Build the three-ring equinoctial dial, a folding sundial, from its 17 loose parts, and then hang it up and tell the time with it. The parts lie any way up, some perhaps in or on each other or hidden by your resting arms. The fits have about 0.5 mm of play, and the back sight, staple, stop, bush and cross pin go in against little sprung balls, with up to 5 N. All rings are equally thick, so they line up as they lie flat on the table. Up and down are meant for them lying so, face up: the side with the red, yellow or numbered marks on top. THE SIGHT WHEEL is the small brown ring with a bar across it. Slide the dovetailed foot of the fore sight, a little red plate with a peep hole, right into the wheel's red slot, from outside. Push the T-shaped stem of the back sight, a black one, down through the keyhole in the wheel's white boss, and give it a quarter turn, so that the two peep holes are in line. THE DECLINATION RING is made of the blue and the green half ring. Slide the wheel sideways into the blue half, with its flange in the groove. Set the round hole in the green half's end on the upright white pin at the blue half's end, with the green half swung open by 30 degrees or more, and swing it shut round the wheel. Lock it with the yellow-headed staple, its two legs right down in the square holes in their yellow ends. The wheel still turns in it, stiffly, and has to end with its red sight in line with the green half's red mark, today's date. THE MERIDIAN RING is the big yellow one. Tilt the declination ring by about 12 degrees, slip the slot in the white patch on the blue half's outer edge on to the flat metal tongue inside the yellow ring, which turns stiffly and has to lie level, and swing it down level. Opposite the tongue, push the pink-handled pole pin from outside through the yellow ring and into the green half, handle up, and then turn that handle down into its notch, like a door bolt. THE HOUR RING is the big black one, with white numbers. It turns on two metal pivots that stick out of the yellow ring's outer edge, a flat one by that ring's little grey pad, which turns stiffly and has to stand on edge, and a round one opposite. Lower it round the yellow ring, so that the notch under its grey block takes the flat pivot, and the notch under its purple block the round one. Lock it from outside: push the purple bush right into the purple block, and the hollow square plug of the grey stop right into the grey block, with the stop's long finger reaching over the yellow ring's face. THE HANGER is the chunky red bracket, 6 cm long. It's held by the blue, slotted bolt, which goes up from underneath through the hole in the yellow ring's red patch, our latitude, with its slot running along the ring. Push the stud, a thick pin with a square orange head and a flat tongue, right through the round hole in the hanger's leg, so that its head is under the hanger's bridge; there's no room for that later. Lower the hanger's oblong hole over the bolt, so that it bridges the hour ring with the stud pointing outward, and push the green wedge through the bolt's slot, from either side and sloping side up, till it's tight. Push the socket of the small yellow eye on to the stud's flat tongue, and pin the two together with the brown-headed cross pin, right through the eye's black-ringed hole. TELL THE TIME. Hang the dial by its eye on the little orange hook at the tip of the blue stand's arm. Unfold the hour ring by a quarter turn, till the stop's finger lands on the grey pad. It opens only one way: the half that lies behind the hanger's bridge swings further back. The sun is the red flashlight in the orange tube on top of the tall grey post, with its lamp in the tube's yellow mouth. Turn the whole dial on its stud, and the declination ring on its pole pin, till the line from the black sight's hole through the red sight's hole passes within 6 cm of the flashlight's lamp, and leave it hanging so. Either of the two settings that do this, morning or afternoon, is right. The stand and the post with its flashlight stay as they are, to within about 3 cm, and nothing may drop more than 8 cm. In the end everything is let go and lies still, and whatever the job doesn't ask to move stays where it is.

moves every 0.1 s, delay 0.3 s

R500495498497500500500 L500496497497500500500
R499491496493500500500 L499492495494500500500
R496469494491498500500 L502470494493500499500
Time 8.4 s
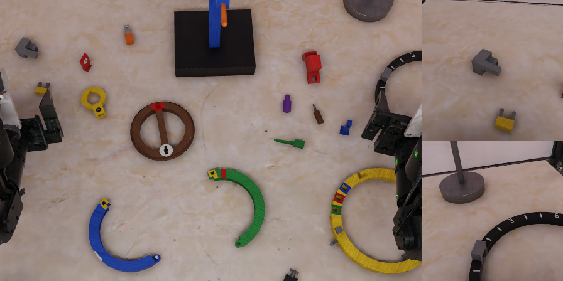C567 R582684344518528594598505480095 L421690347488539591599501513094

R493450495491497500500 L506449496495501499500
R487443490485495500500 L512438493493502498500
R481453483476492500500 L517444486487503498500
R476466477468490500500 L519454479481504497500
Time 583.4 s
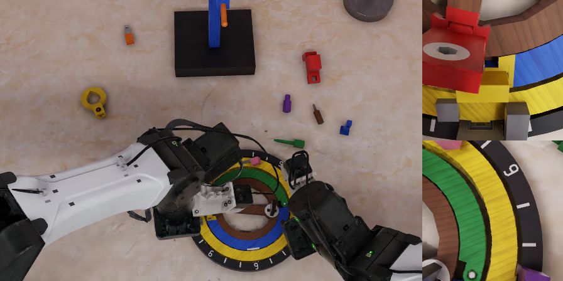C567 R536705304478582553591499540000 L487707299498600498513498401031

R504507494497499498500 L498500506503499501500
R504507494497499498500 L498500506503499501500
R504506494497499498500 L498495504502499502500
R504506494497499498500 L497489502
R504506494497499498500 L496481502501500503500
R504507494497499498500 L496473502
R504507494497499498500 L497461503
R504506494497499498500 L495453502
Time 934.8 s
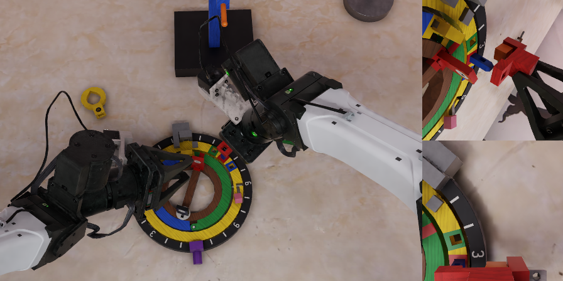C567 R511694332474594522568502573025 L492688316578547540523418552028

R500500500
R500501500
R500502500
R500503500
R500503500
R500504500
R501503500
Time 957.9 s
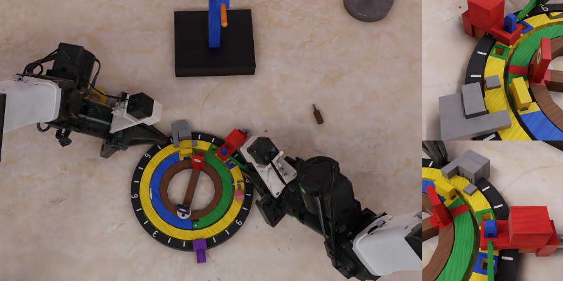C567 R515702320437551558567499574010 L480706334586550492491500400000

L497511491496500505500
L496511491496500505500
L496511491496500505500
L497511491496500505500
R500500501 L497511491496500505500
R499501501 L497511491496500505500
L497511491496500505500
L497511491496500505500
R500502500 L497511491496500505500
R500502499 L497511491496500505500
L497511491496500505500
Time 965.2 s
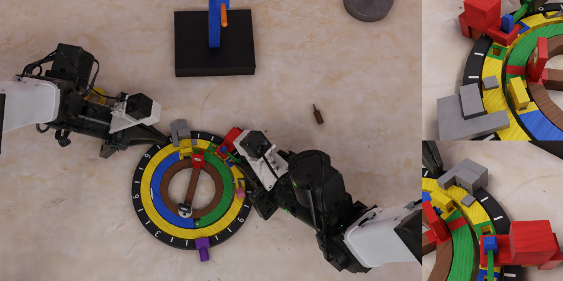C567 R512702323437551559568498573010 L480706334587549492491501400000

R497499501 L496510492495499505500
R498499500 L496510492495499505500
L496510492495499505500
L496510492495499505500
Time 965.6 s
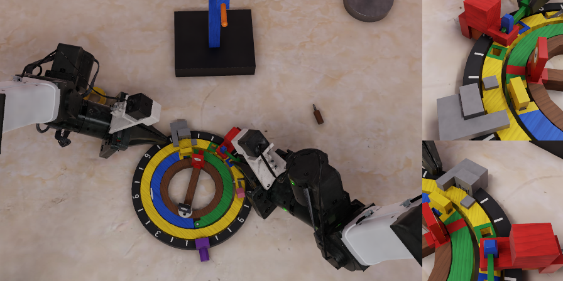C567 R512702323437551559568498574010 L480706334587549492491501400000

L496510492495499505500
L496511492495499505500
L496511492495499505500
R499500501500499499491 L496512491495500506500
R499501503 L497513491495500507500
R498501504500498498491 L497513490494500507500
R499502504 L497513489494500507500
R499501504 L497514489494500507500
R500500504500499499491 L497514489494500507500
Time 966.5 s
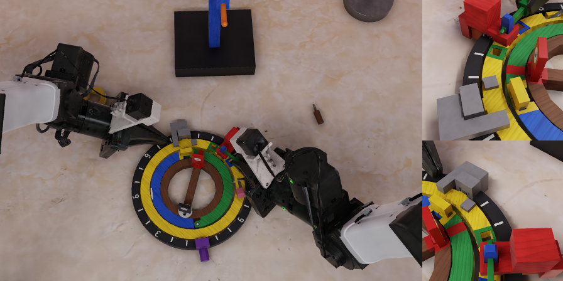C567 R511702324437550559567498574010 L480706334587549492491501400000

R499497504 L497514488494500507500
R499495504502499501491 L497514489494500507500
R498493505 L496513491494499507500
R497491505503499502491 L494511493495499506500
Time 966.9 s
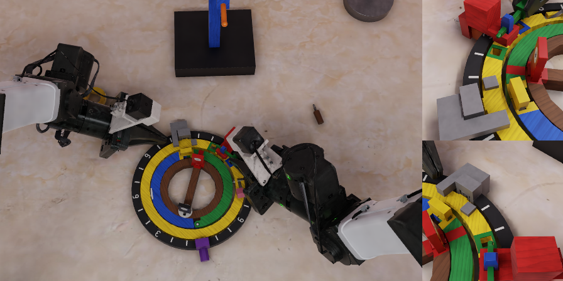C567 R510702325437551558566496575010 L480706334587549492491501400000

R496489506503499503491 L495511493495499506500
R495487506504500504491 L495511493495499506500
R495487506504500504491 L495511493495499506500
R495487506504500504491 L495511493495499506500
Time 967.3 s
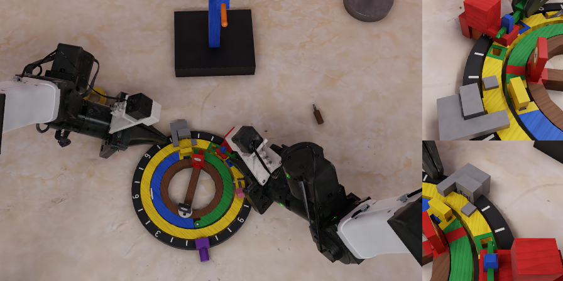C567 R510702325437551558566496575010 L480706334587549492491501400000

R497490505502500503491 L495511493495499506500
R499493504502500502491 L495511493495499506500
R500495503501500501491 L495511493495499506500
R501496503 L495511493495499506500
R502498502500501501491 L495511493495499506500
R504500501499501500491 L494511493495499506500
R504502500 L495511493495499506500
R504502500 L495511493495499506500
R504502500 L495511493495499506500
R504502500 L495511493495499506500
R504502500 L495511493495499506500
R504502500 L495511493495499506500
R503502499 L495511493495499506500
R503501499 L495511493495499506500
R503501499 L495511493495499506500
R502501500 L495511493495499506500
R502501500 L495511493495499506500
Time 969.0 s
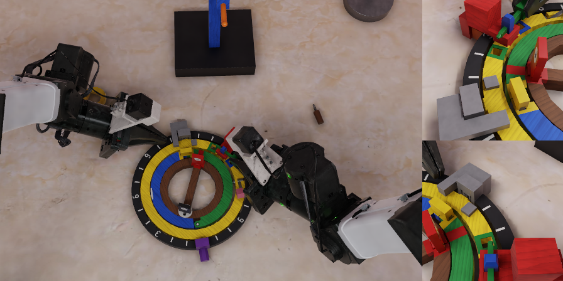C567 R510702325436551558565496576010 L480706334587549492491501400000

R502501500 L494511493495499506500
R502501500 L495511493495499506500
L495511493495499506500
R502501500 L495511493495499506500
L495511493495499506500
L495511493495499506500
L495511493495499506500
L495511493495499506500
R501501500499501499516 L495511493495499506500
R501501500499501499516 L495511493495499506500
R501501500499501499513 L495511493495499506500
R499497502 L495511493495499506500
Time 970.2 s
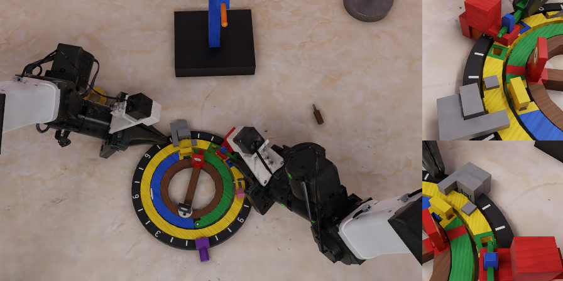C567 R511702325436551557565496576011 L480706334587549492491501400000

R498494503 L495511493495499506500
R497494503 L495511493495499506500
R497494503 L495511493495499506500
R498496503 L495511493495499506500
